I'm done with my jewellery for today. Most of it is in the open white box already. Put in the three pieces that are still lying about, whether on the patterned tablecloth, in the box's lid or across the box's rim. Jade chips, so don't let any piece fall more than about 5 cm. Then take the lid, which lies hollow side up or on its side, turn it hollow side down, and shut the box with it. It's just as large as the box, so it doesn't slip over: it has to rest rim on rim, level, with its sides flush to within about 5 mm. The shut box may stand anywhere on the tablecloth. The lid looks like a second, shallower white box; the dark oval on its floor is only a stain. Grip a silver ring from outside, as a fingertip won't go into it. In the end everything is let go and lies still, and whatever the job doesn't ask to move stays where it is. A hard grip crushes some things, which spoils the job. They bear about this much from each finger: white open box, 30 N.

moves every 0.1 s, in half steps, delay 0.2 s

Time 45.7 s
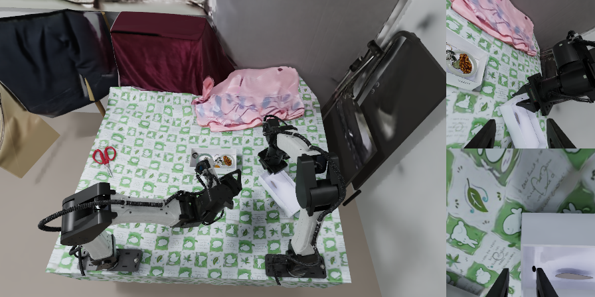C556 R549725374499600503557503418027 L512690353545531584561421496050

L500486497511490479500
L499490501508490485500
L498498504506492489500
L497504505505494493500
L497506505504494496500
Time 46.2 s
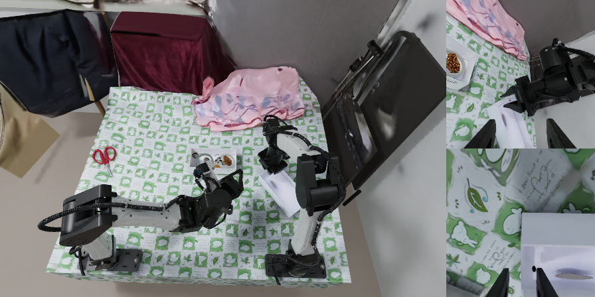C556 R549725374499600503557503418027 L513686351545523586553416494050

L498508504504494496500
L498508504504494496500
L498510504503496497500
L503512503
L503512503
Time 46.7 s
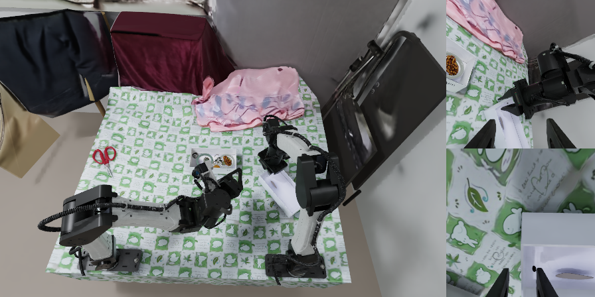C556 R549725374499600503557503418027 L512685351544520588551414494050

L503508500
hold
hold
hold
hold
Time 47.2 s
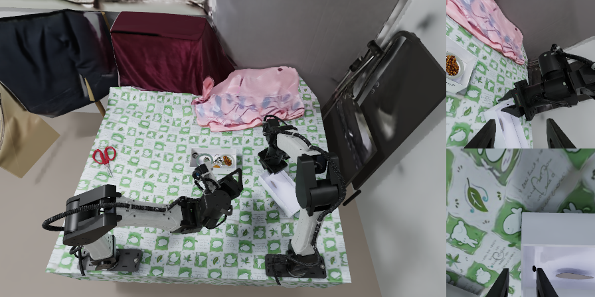C556 R549725374499600503557503418027 L513686352543519588550414494050

R500498500500500500474 L500502500500500503527
R500498500500500500474 L500502500500500503527
R501498499500500500491 L500502500500500503513
hold
hold
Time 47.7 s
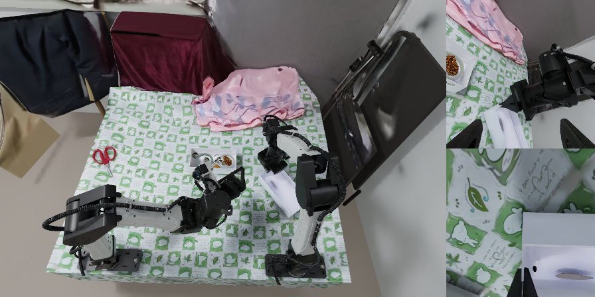C556 R549725374499600503558503418002 L513686352543519588550414494076

hold
R501480499
R501464499
R490436501501498504500
R478412506504494507500
R472404511506492510499
R456410507508486515499
R443422499506482519499
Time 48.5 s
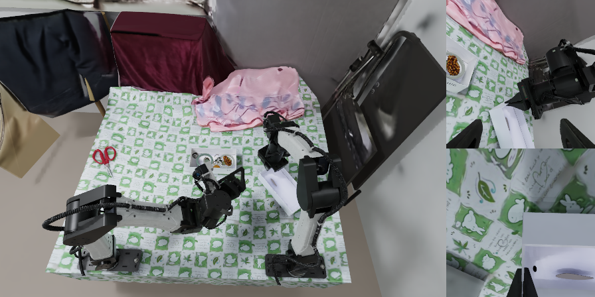C556 R547718375497600504558505419002 L513687352543520588551414494076

R435430499504480520499
R430428503507478523499
R429424507510478526499
R432426507510478526499
R429424507510478526499
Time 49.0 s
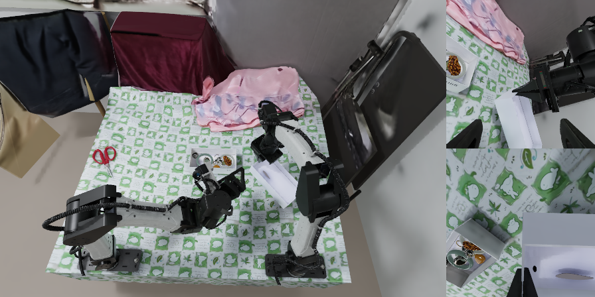C556 R536705375485599507565515426002 L513687352543520588552415494076

R426422510511478528499
R427424508511478525499
R426428510510478526499
R426430510508476527499
R429438510507476526499
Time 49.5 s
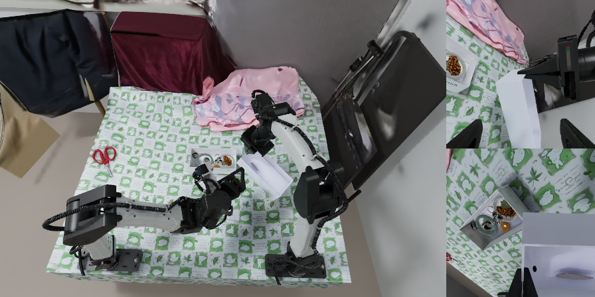C556 R523692376470595511571530437002 L513687352543520588552415494076

R426446512507476526499
R427460511503476524499
R428468513501478523499
R444476515500482518499
R462488512501488513499 L506500513
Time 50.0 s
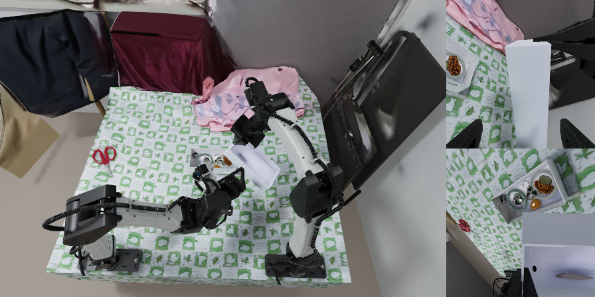C556 R511678377454588513573545449002 L513687352543520588552415494076

R477500513499492508499 L511502522
R484506512497496505499 L514504528
R485506513498496504499 L510504523
R485506516 L508500525
R485506519501496504499 L510498520
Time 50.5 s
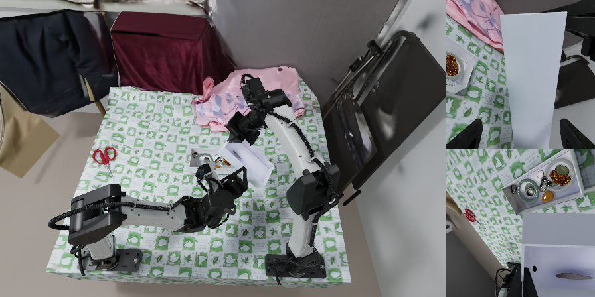C556 R507675376449586510573549453002 L514688353542520588553415495076

R486506515 L514498522500506494500
R491504511 L514498522500506494500
R494496508 L516498524500506494500
R495494507 L516492521501506492500
R497496505 L512490516501506492500
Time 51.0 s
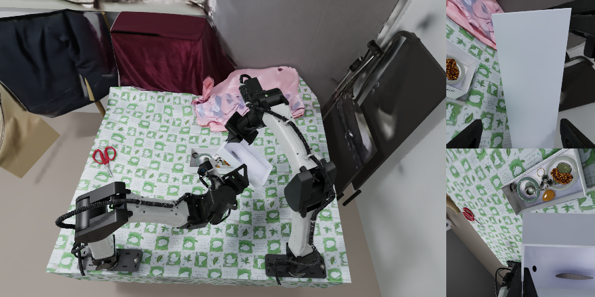C556 R506677377449585508574549453002 L515690356541521589554416495076

R498500504 L509488510501506492500
R498500504 L509490508501504492500
L508490506501504492500
L507490507501504492500
L505490506500504494500
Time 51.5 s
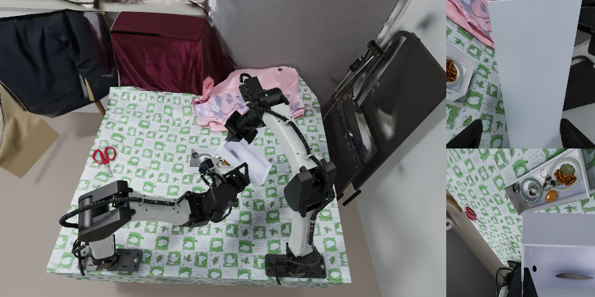C556 R505676378448585509573550454002 L516690358542521588554416495076

L504494504
L503496500
hold
hold
hold
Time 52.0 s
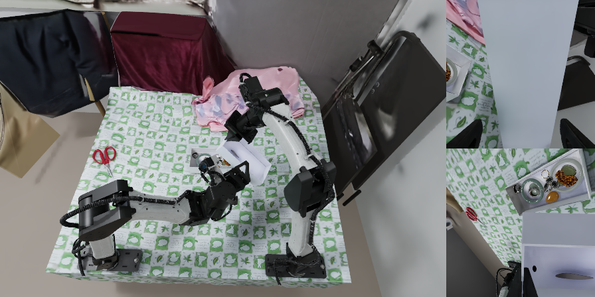C556 R505676378448585509573550454002 L517689359544520588552415494076

hold
L499498501500500500460
L499498501500500500460
L499498501500500500481
R503502497 L497506500500498503494
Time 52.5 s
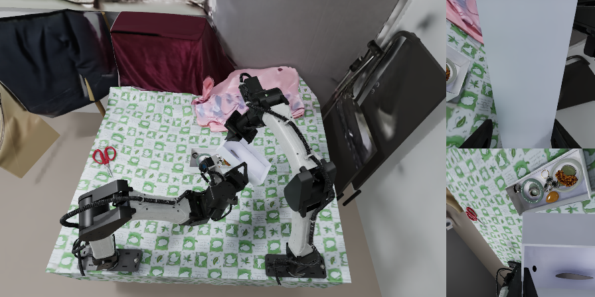C556 R505676378448585510573550454002 L517688359544520588551414494049

R503502497 L497506500500498503494
R503502497 L497504500500498503494
R503502497 L497504500499498501504
R503502497 L497506500
R503502497 L497504500
R503502497 L497504500
R503502497 L497504500
R503502497 L497504500
R503502497 L497504500
L497504500
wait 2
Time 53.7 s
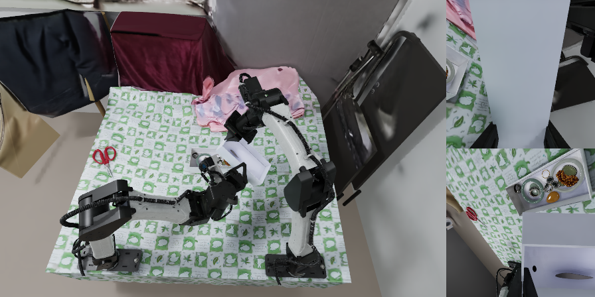C556 R505676378448585509573551454002 L517688359544520587551414494043

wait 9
R508488501500500500523
R514478498500500500523
R523458496500500500516
R530440500 L507488499502504493500
R497442505511498501500 L507486499513510515500
R459464505513494499500 L509486498526514538500
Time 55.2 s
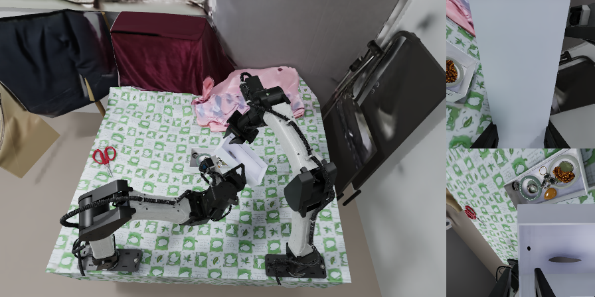C556 R506673377448585509573550454024 L516690359541522588554416496043

R430484506513492497500 L507486499535518557500
R432496507510492496500 L507486499531518550500
R430492514513496499500 L507486499533518556500
R428486521517500501500 L507486499536520562500
R415476525521502503500 L509488498540522569500
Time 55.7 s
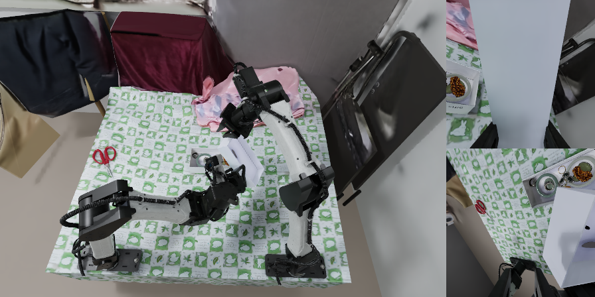C556 R499663375447583514575554463024 L516690359541522588573434482043

R423480525520502504500 L507488499533518556500
R450490525514504504500 L507486499541522573500
R478502530508506503500 L507488499551526591500
R485502532507506502500 L509488498560530610500
R485502532505504503500 L507488499563532620500
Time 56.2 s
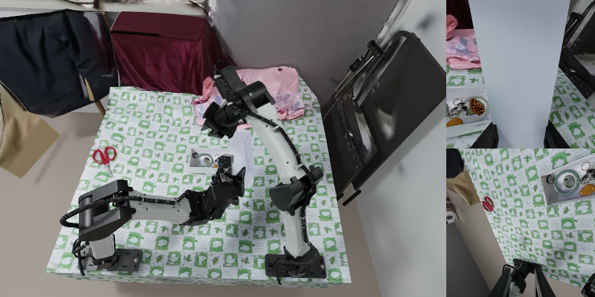C556 R488660374446582519576557468024 L515690359541522588590476464043

R485502529505502503500 L507486499567534625500
R487506525 L507488499567534627500
R490506519 L507488499567534627500
R492500515 L507488499567534627500
R495494510505500503500 L507488499569534629500
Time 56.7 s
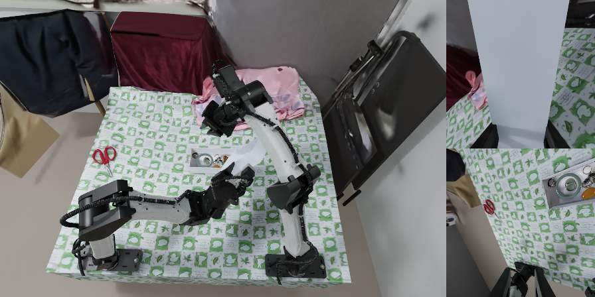C556 R487660376447582520575557468024 L515689359541522588569556454043

R498494507 L507488499569534629500
R500496503 L488496516551514591500
L468506533534494550500
R509526513507496486500 L450516547524478518500
R517552528512494471500 L436520554518468503500
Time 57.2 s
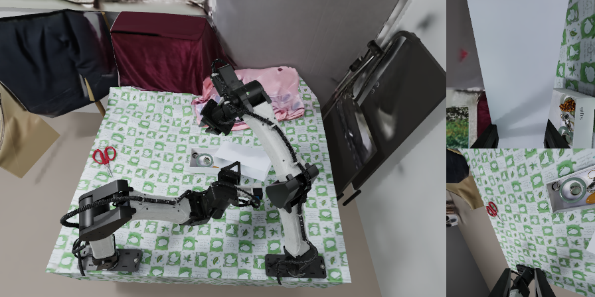C556 R486660378445581523574559469024 L515689360540522589502597475043

R520574541517488459500 L432518552516464494500
R518594548519484452500 L433510548515464487500
R518600551517482447500 L438504547515464481500
R518594548519480446500 L439506546516466478500
R516590545519476446500 L446518542514470482500
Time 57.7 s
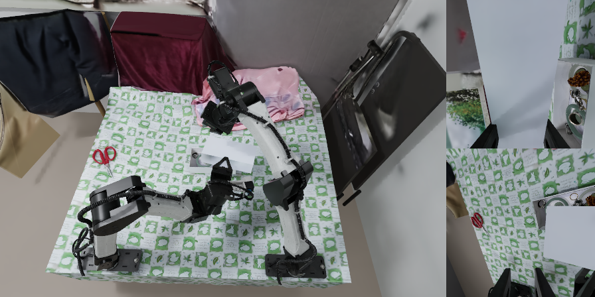C556 R489669385459587528584548475024 L504696369520517596497599484043

R514584546519474446500 L451528538511474485500
R514574543517476450500 L460548527506482495500
R515566538516478454500 L469560519501490501500
R512550532515480460500 L475562514497494505500
R507530520512484471500 L483542507
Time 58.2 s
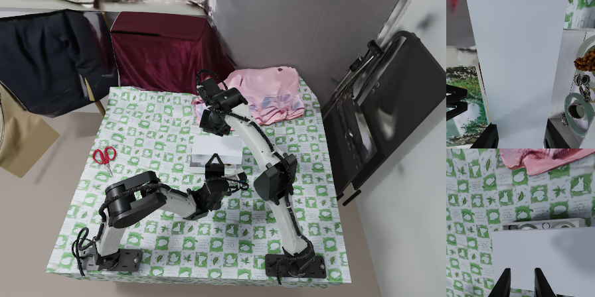C556 R492686394483593533597522488024 L496704377503512599501599488043

R505538512506486476500 L488518505
R502550506501488480500 L491504502
R500558503498490480500 L491504502
R500552500498492483500 L491504502
R497538500501492486500 L491504502
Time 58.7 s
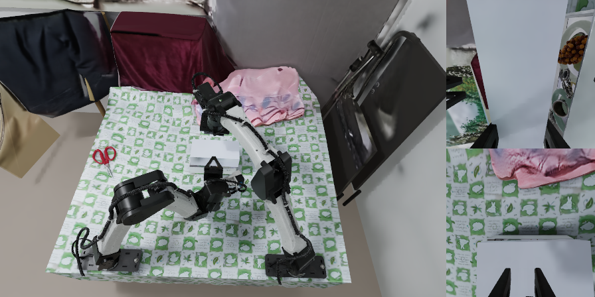C556 R494692398493592538599510495024 L494710378501514599498599486043

R497540497499492487500 L493504501
R498536494498492489500 L496502501
R498530494499494490500
R498526494499494490500
R499526493498494489500
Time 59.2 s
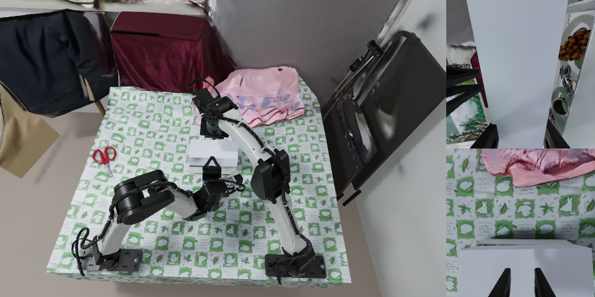C556 R494698399496593538600506497024 L493710379500513599499599487043

R498518491499494490500
R498518491498494491500
R498518489498494491500
R499518487496494490500
R501518486496494490500
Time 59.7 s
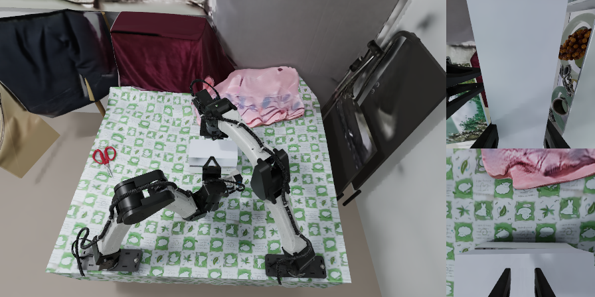C556 R494699400496592539600505497024 L492711379500513599499599487043

R499514487496494490500
R499514487496496493500
R502510490496498496500
R505510493496498496500
R507508496
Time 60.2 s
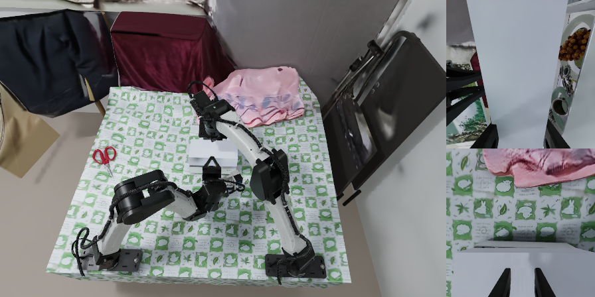C556 R493700399498592539600503500024 L493711379501513599499599487043

R506506498
R504506496
R503504497
R503504497
R503502497
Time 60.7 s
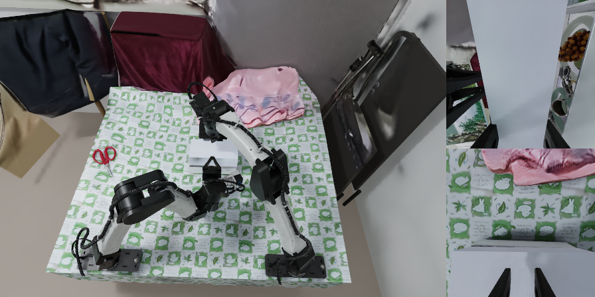C556 R494701399498592538600501500024 L493711379501513599499599487043

hold
hold
hold
hold
R500508503 L499500499504498499500
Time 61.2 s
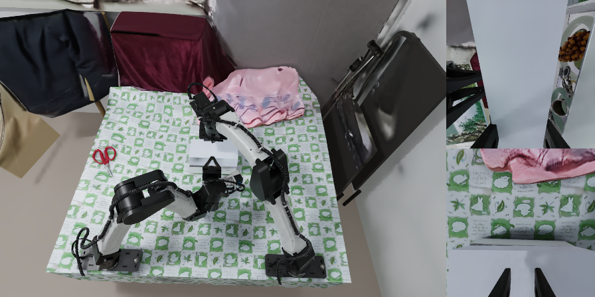C556 R494701398499593537600501500024 L493711379501513599500599487043

R497514503 L499500499506498498500
R497514503 L499502499507498499500
R494514505 L496502498506498500500
R491512511505502503500 L496500498505496503500
R489508512507502505500 L496498498505496503500
R488500513508502506500 L497498497504496504500
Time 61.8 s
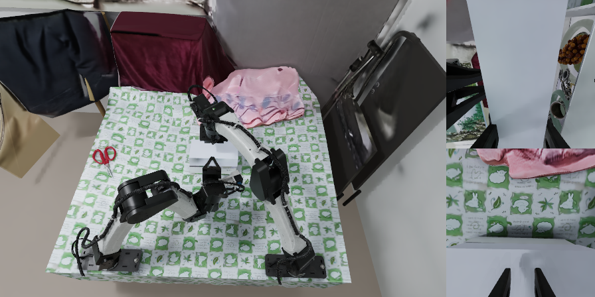C556 R495704397501594535600499500024 L493711379502511599503599489043

R486492515508502506500 L495498497501496504500
R486488515508502506500 L495496497501496504500
R488486513508502506500 L495498497501496504500
R488486513508502506500 L495498497
R489486512508502506500 L497498497
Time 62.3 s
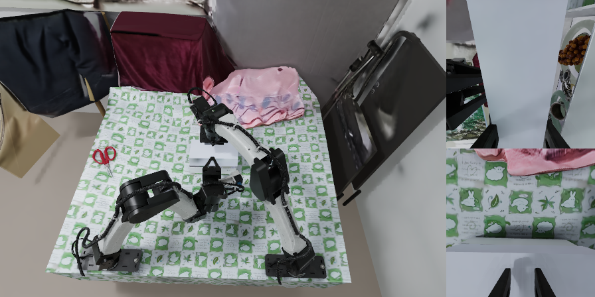C556 R495706397501594535600499500024 L493711379501510600503599490043

R490488509507502505500
R493490507
R494492502
R496492501
R497492500
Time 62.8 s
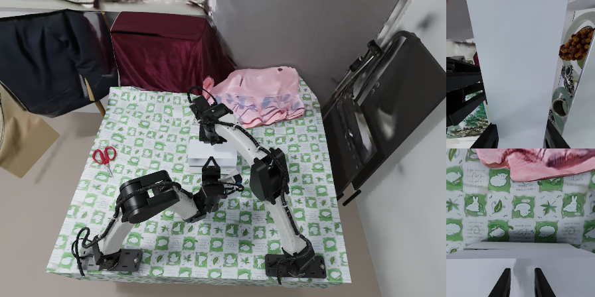C556 R494706399500593537600500499024 L492711379499509600502600491043

R499494501
R500494500
R500494500
R500494500
R500494500
R500494500
R500494500
R500494500
R500494500
R500494500
R500494500
R500496500
R500496500
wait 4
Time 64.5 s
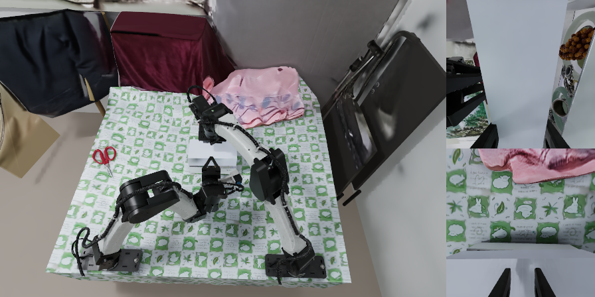C556 R493705399499592538600501499024 L492711379499509600501600491043

hold
L503500500
R503500497 L503498500500502500500
L504498499
R503500497 L506498500499504501500
L504498499
R503500497 L504498499
L506498500
R503502497 L506498500
L504498499
L504498499
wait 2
L500496500
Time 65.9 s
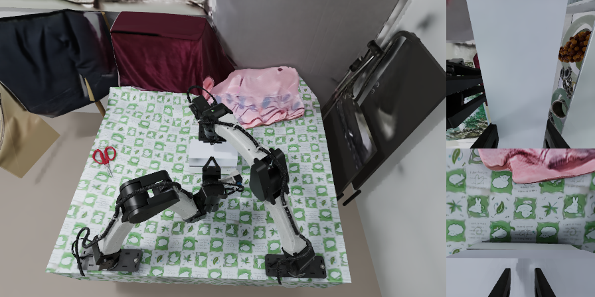C556 R493705399499593538600501499024 L492711379500509600501600491043

R501494501 L500494500
R499494501 L500494500
L500494500
L500494500
L500496500
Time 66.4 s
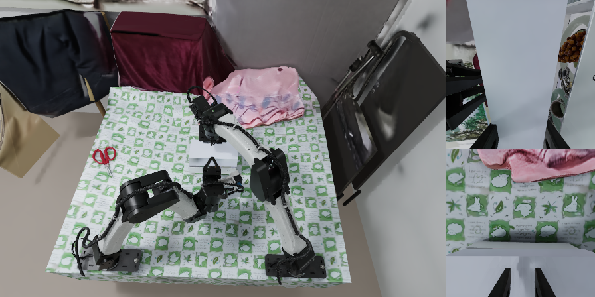C556 R493705399500593538600501499024 L493712379501510600501600490043

L500496500
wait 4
R501510501
R501518501 L500500500
R503520503
R504522502
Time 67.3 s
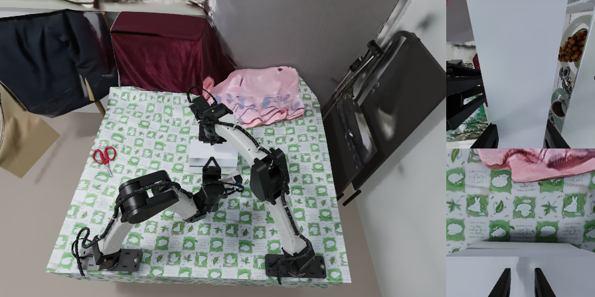C556 R493705399499593538600501499024 L493711379501510599500599490043

R503520503 L500502500
R503522503
R501514504
R502516506
R504522504
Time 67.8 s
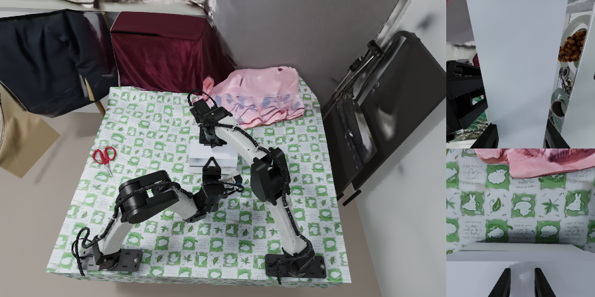C556 R494709398500593538600501499024 L493711379501510599500599490043

R504522502
R504522502
R506522500
R504522499
R504522499
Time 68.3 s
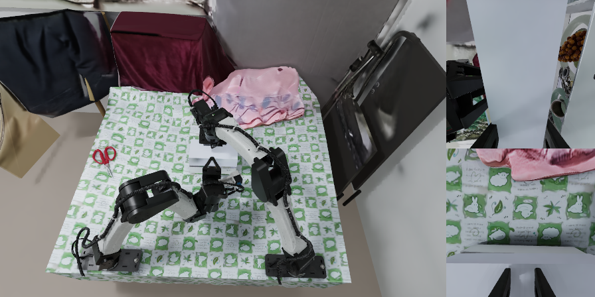C556 R493709399499592539600502499024 L492711379501510599500599490043

R504522499
R504522499
R503520497
R503520497
R503520497 L500500500501500499514
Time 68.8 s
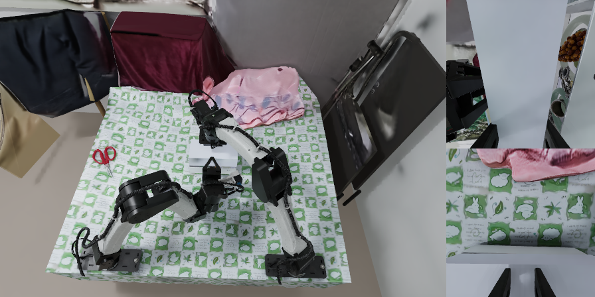C556 R493709399498592540600502500024 L492711379501510599500599490043

R503520497 L500500500501500499508
R503518497 L500504500
R503518495493500498500 L497514500495500507500
R503518495493500498500 L497514500495500507500
R503518495493500498500 L497514500495500507500
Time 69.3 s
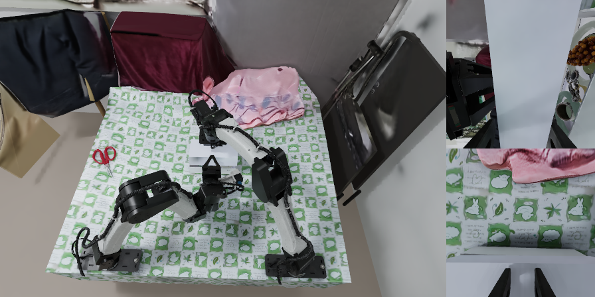C556 R493709399498591541600502500024 L493709379501508600504600492051

R503518495493500498500 L497514500495500507500
R502518493493500498500 L498518491495500507500
R503516495 L498520483495500507500
R502516496 L497520473
R502514496 L493520468
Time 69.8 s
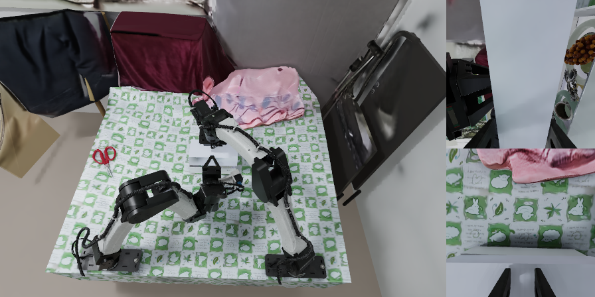C556 R493709399498591541600502500024 L493710379501509600503600491051

R503514497 L491516468
R503514497 L488510471
R503514495 L488494460500498500500
R502514490 L488480450500504500500
R502514487 L488464441500508497500
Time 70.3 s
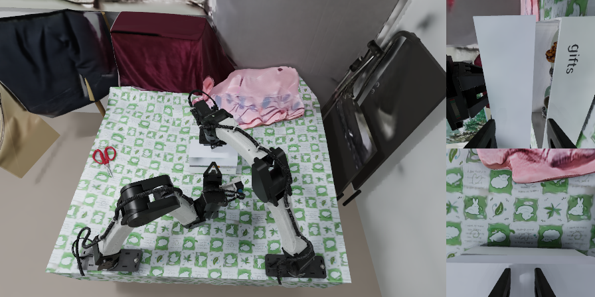C556 R493709399498591541600502500024 L494713372504510599500599490051

R502514485 L491444441502510493500
R503514482 L494450463502504490500
R503514479 L491468484502500493500
R503514479 L489488496
R503514479 L486494502
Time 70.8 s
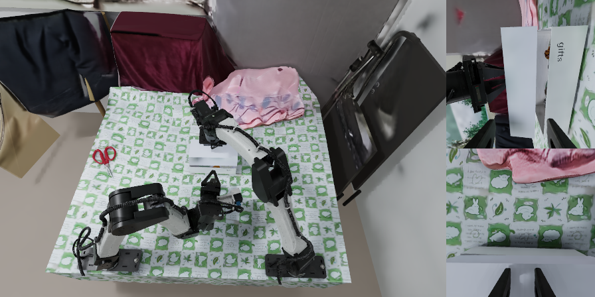C556 R493709399498591541600502500024 L494708362512510599499599490051

R503500479495500497500 L487492501500494497500
R503486479495500497500 L487492501500494497500
R504464480495500497500 L489492502
R504446480495500497500 L491490502
R499434490 L496492501
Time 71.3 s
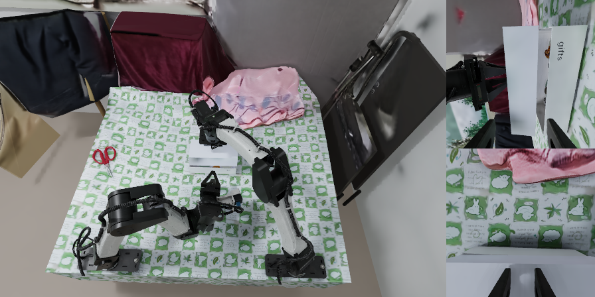C556 R494709399498592540600502500024 L494708361511510599499599490051

R495426497 L499496501
R495428497505500503500
R495436497505500503500
R495444497505500503500
R494448500505500503500
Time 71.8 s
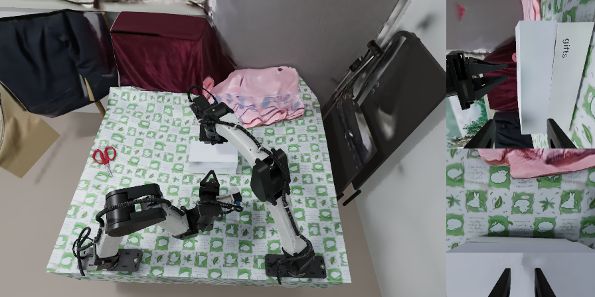C556 R494703397500593536600500500024 L493707361510510599500600490051

R494448500508500503500
R493446501508500503500
R493446501508500503500
R493446504510500505500
R494456500510500505500
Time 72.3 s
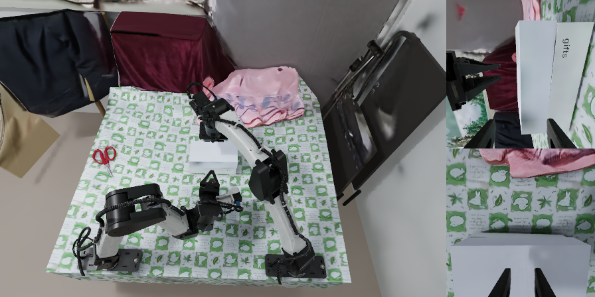C556 R494700396500594535600499500024 L493707361510510599500600490051

R496462498508500503500
R493464501508500503500
R493462501510500505500
R491462502510500505500
R491462502511500506500
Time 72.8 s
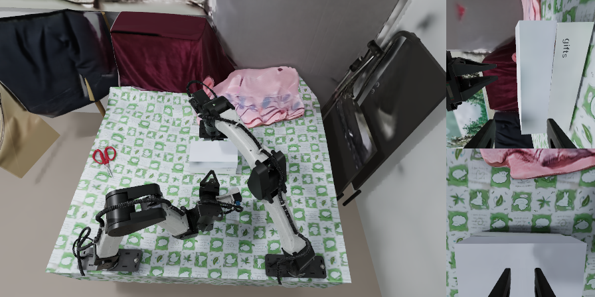C556 R495698396501594534600499500024 L493707361510510599500600490051

R494462505511502506500
R496464504510502505500
R497466503508502503500
R499470501508502503500
R501482499
R503488497
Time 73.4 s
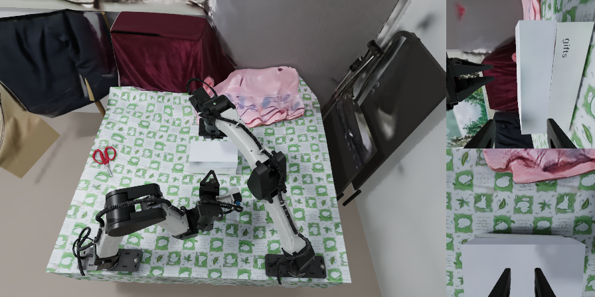C556 R494696397499593537600501500024 L493707361510510599500600490051

R503490495
R502496496
hold
R501504499
R501504501
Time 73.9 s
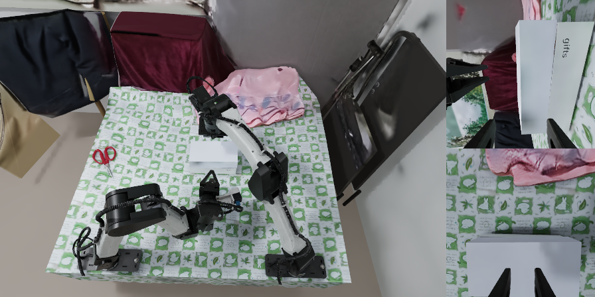C556 R494693397499592538600501500024 L493707361510510599500600490051

hold
hold
hold
hold
hold
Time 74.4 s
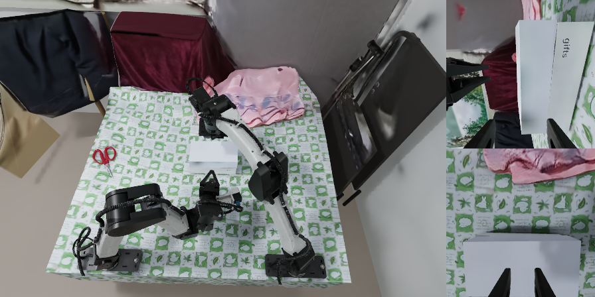C556 R494694396500593538600501499024 L493707361510510599500600490051

hold
hold
hold
hold
hold
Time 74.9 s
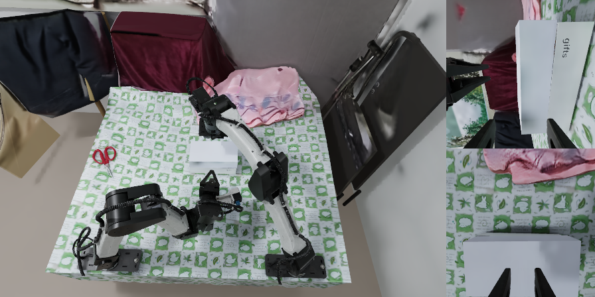C556 R494694396500593538600501499024 L493707361510510599500600490051

hold
hold
hold
hold
hold
